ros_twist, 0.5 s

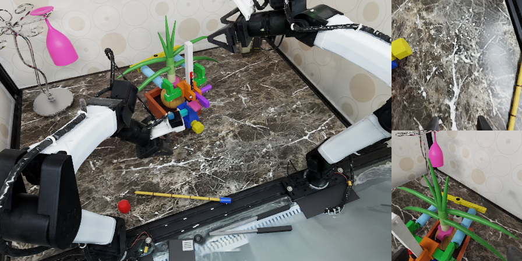R 353 -114 350, 66 67 -33, 72 -70 1, 94. L 193 97 125, -4 -63 -78, -99 15 -8, 37. Camera -237 166 730, 59 -21 -78, -34 -94 0

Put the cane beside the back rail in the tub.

right_twist: {linear: {x: 0.000, y: -0.002, z: -0.001}, angular: {x: 0.00, y: 0.01, z: 0.00}}
right_gripper: {position: 0.095}
left_twist: {linear: {x: -0.098, y: -0.074, z: -0.037}, angular: {x: 0.32, y: -0.04, z: -0.22}}
left_gripper: {position: 0.040}
